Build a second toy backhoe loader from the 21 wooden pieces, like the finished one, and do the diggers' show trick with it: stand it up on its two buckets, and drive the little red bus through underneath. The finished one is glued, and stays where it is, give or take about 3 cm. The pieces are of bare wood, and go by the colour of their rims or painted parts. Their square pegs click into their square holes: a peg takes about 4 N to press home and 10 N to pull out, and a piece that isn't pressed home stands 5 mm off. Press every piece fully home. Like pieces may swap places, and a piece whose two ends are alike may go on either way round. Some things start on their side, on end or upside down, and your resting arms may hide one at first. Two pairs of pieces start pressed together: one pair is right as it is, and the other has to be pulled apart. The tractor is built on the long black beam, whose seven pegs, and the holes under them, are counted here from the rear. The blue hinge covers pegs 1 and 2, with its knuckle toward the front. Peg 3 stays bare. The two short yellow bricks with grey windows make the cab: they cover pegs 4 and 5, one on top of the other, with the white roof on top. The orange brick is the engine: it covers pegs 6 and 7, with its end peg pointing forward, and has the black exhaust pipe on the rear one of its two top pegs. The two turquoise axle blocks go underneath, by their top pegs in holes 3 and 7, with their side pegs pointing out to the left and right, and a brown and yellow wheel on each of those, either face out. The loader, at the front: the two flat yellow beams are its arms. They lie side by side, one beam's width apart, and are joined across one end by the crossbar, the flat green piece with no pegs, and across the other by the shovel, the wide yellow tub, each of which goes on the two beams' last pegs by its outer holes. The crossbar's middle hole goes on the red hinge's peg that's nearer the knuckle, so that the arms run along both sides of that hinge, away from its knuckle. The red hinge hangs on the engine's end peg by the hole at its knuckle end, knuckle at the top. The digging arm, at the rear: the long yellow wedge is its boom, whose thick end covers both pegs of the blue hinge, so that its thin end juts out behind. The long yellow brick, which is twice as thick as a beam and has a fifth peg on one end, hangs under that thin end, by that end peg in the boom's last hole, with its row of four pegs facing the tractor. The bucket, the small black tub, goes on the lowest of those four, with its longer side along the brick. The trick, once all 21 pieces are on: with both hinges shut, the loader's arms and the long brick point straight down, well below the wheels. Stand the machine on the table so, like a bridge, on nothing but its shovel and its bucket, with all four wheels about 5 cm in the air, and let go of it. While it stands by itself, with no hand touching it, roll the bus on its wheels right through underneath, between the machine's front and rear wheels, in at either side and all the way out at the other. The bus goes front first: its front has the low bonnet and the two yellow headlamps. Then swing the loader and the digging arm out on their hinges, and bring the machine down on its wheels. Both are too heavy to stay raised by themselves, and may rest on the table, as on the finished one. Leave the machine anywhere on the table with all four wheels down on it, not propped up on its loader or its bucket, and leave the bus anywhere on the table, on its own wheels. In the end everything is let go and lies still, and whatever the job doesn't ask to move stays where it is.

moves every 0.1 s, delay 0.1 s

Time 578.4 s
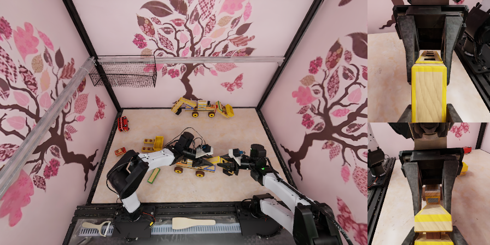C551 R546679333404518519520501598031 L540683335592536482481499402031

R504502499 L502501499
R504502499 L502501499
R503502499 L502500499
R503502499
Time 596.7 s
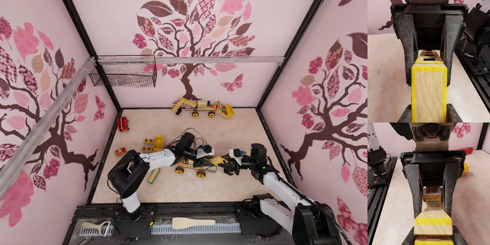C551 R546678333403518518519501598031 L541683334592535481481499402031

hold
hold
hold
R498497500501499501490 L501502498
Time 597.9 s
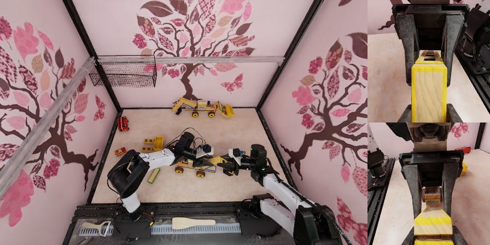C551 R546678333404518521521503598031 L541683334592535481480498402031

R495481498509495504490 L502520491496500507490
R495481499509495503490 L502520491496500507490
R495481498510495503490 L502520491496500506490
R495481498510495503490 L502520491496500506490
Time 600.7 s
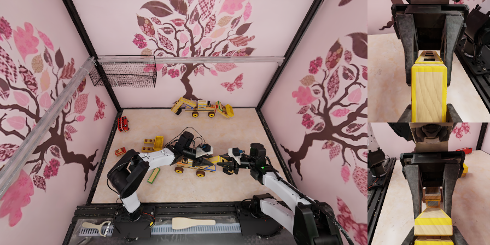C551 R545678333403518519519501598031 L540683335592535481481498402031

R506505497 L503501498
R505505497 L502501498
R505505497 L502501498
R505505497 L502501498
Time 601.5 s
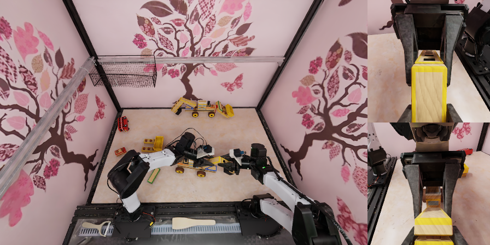C551 R547678333403517518518500598031 L541683334592536482481500402031

R501503500
R501503500
R501503500
R501503500
R501503500
R501503500
R501503500
R501503500
R501503500
R501497503500501499490 L500498501500500499490
R501491505502502498490 L501496502
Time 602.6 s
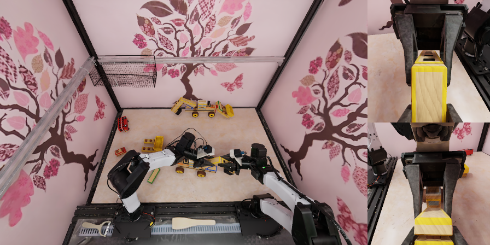C551 R547678332403517518518499598031 L541683334592536482481500402031

R503495505501502497490 L500495502501500498490
R504498506499503496490 L500493503
R505500506499503496490 L500493503
R506501506499503496490 L499494504
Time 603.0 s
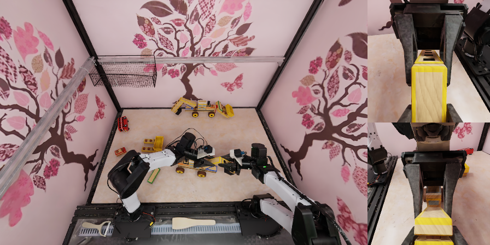C551 R547678332403518517517499598031 L542683334592536482481500402031

R507506503498503498490 L499494504
R507511501497503499490 L498494504
R506511502496503499490 L497495505
R507512502496503500490 L497496503
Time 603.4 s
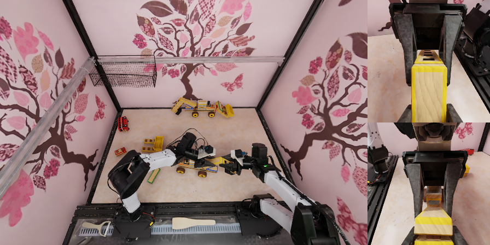C551 R548678332403518517516497599031 L543683333592536482480500402031

R507512502496504500490 L497497502
R509510503496504499490 L497498501500500499490
R509508504497504498490 L496500501
R510510504496504497490 L495500502
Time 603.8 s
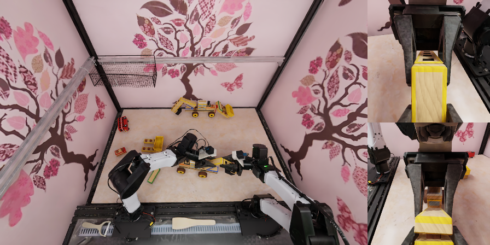C551 R549679331402515516515496599031 L544683333591536482480501402031

R511511504495504497490 L494500503498500499490
R509511504495504497490 L493500504
R509513504494505497490 L492500504
R509515503493505496490 L491500504
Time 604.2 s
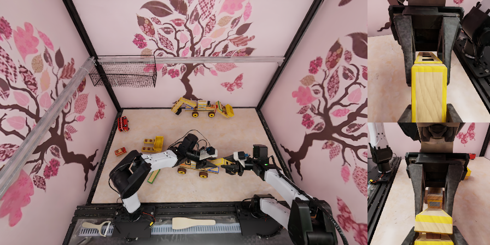C551 R550679331402514514514494599031 L545683332591536482480502402031

R508514503492506496490 L490500504
R508514504492506495490 L489500504
R507514504492506495490 L489500504
R507514504492506495490 L488500504
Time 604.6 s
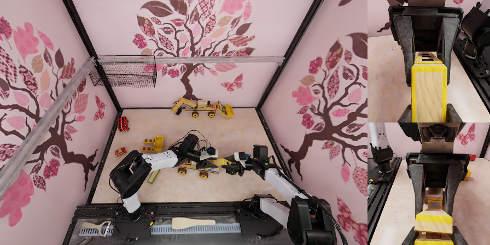C551 R551679330402513514513494599031 L545683332591536482480502402031

R506514504491506495490 L488500505
R506514504491506495490 L488500505
R506514504491506495490 L488500505
R506514504491506495490 L488500505
R506514504491506495490 L488500505
R506514504491506495490 L488500505
R506514504491506495490 L488500505
R506514504491506495490 L488500505
R506514504491506495490 L488500505
R506514504491506495490 L488500505
R506514504491506495490 L488500505
R506514504491506495490 L488500505
R506514504491506495490 L488500505
R506514504491506495490 L488500505
R506514504491506495490 L488500505
R506514504491506495490 L488500505
R506514504491506495490 L488500505
R506514504491506495490 L488500505
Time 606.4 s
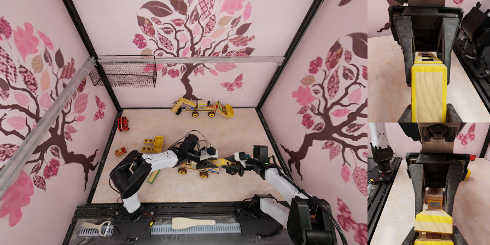C551 R551679330402513514513494599031 L545683332591536482480502402031

R506514504491506495490 L488500505
R506514504491506495490 L488500505
R506514504491506495490 L488500505
R506514504491506495490 L488500505
R506514504491506495490 L488500505
R506514504491506495490 L488500505
R506514504491506495490 L488500505
R506514504491506495490 L488500505
R506514504491506495509 L488500505
R506514504491506495500 L488500505
R506514504491506495500 L488500505
R506514504491506495500 L488500505
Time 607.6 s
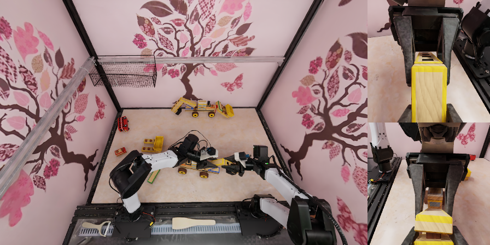C551 R551679330402513514513494599031 L545683332591536482480502402031

R506514505491506495500 L488500505
R506514505491506495500 L488500505
R506514505491506495500 L488500505
R506514505491506495500 L488500505
R506514505491506495500 L488500505
R506514505491506495500 L488500505
R506514505491506495500 L488500505
R506514505491506495500 L488500505
R506514505491506495500 L488500505
R506514505491506495500 L488500505
R506514505491506495500 L488500505
R506514505491506495500 L488500505
R506514505491506495500 L488500505
R506514505491506495500 L488500505
R506514505491506495500 L488500505
R506514505491506495500 L488500505
R506514505491506495514 L488500505
R506514505491506495500 L488500505
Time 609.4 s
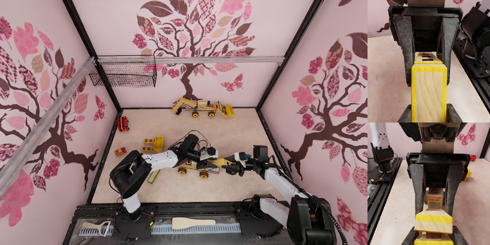C551 R552679331402513516515494599037 L544683333591536482480501402031

R503514502491505495495 L491499502
R499512499492502495487 L499500496
R498509499494501496493 L503500495
R499506499496501498500 L503500496
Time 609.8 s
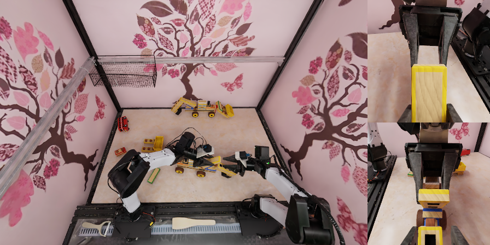C551 R553682332403517519519499598032 L541683335592535482481498402031

R498503499 L503500497
L502500499
L502499499
L502499500
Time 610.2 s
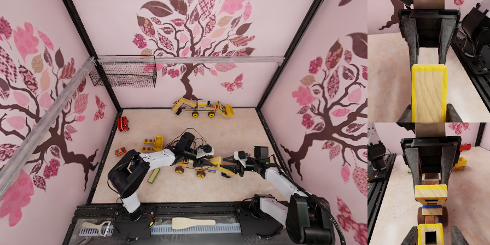C551 R553682332404519519520501598032 L541683334592535481481499402031

hold
hold
R500501498
hold
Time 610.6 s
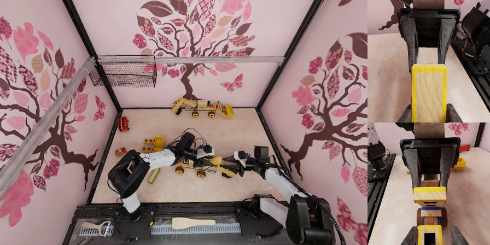C551 R553682332404518519520500598032 L541683334592535482481499402031

hold
hold
R502498501500498495521
R503496503500497490521
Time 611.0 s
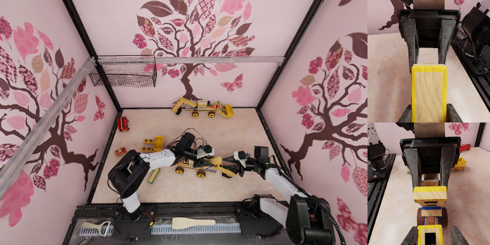C551 R553682332404519519519500598042 L541683334592535482481499402031

R503498503500496488512
R502505499499496487500
R498517491497497490500
R495522491496498493500
